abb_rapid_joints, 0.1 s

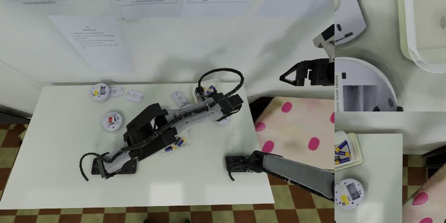R joints -12 77 98 -85 -5 -12, 271 -352 305, 44 0 -90, 2 -100 1, 93. L joints -65 133 110 -61 -21 -77, 251 -95 44, 36 7 -93, 21 -98 1, 16. Camera 45 73 627, 34 -1 -94, -1 -100 1
T_ROB_R: MoveAbsJ [-12.2,77.5,97.9,-85.0,-5.5,-12.2], vmax, fine, tool0;
T_ROB_R: g_MoveTo 93.2;
T_ROB_L: MoveAbsJ [-65.4,132.9,109.6,-61.0,-21.1,-76.8], vmax, fine, tool0;
T_ROB_L: g_MoveTo 16.2;

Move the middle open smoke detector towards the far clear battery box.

T_ROB_L: MoveAbsJ [-65.3,133.4,109.9,-62.3,-23.2,-76.5], vmax, fine, tool0;
T_ROB_L: g_MoveTo 0.0;
